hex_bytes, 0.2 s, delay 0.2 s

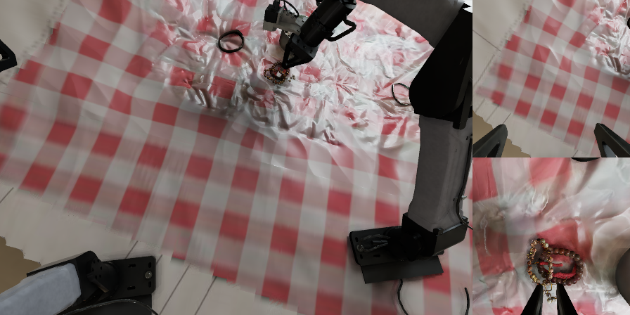R 161 497 440, -34 94 0, 41 15 90, 16. L -302 237 197, -6 88 48, 99 1 11, 92. Camera 547, 6 94 33, 100 -6 0

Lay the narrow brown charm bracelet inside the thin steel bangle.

80180484A8037E8800D63800800800800800800000
